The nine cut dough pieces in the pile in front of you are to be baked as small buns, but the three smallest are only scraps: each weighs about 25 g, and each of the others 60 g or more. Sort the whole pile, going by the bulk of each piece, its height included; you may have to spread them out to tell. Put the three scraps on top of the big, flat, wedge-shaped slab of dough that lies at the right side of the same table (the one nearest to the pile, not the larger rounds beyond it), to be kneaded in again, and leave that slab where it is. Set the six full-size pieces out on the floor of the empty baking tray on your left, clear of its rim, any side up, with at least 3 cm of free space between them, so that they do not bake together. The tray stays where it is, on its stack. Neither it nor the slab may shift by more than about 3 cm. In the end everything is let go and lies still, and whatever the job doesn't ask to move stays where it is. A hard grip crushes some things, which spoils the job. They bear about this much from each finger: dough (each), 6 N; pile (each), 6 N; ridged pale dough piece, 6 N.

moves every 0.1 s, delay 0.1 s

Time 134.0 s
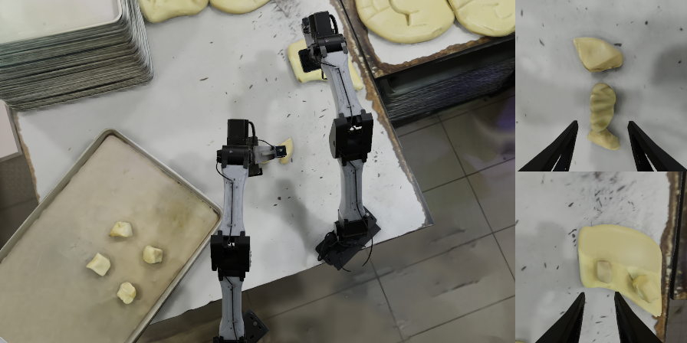C579 R535842407492595531595498530042 L494853334528594522519517403067

L503513502
L503513502
L504514502
L503514501
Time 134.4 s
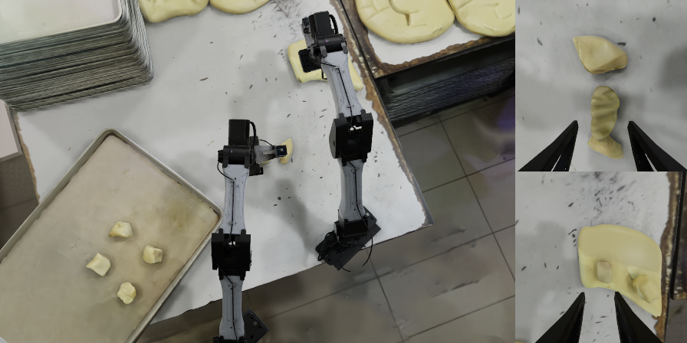C579 R535842407492595531595498530042 L495856335527593523519518403067

L503512500
L503511501
L503509500
L502508499
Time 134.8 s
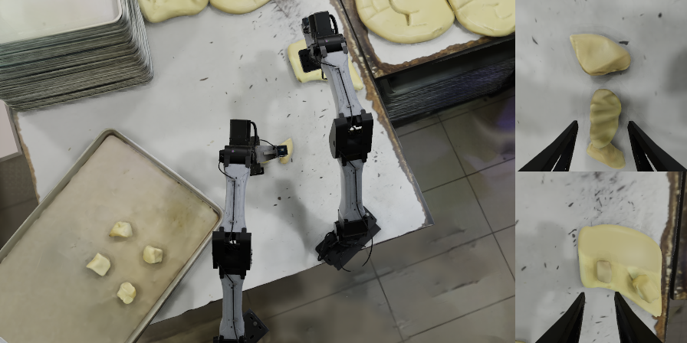C579 R535842407492595531595498530042 L495857336527593523519518403067

L502507498
L501507498
L501507498
L501507498
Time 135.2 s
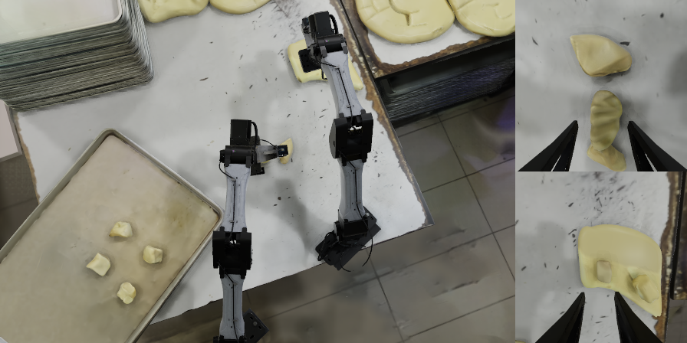C579 R535842407492595531595498530042 L495858336527593523519518404067

L501506498
L501504499
hold
hold
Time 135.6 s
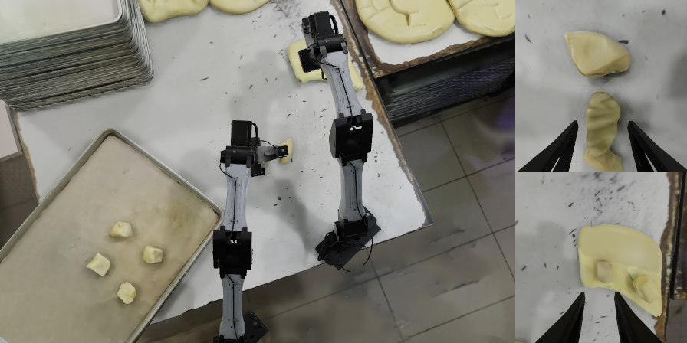C579 R535842407492595531595498530042 L496859336527594522520517404067

hold
hold
L500500500500500500495
L500500500500500500495
L500500500500500500495
